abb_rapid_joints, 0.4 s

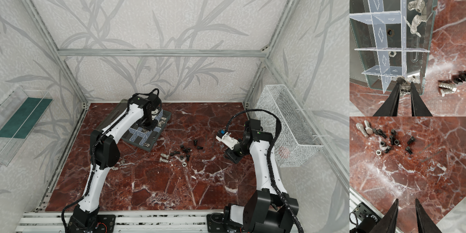R joints -14 75 65 -68 -19 -55, 258 -310 154, 27 26 -93, 69 -72 -1, 31. L joints -29 136 134 -79 -7 -4, 443 86 104, 18 4 -98, -40 -91 -11, 19. Camera -118 -62 888, 64 0 -77, 0 -100 0
T_ROB_R: MoveAbsJ [-13.5,75.1,64.7,-67.7,-18.7,-55.4], vmax, fine, tool0;
T_ROB_R: g_MoveTo 30.7;
T_ROB_L: MoveAbsJ [-29.1,135.9,133.6,-78.9,-7.3,-3.6], vmax, fine, tool0;
T_ROB_L: g_MoveTo 18.7;

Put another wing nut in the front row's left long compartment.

T_ROB_R: g_MoveTo 30.8;
T_ROB_L: MoveAbsJ [-30.5,140.0,130.5,-71.3,-8.8,-4.4], vmax, fine, tool0;
T_ROB_L: g_MoveTo 0.0;
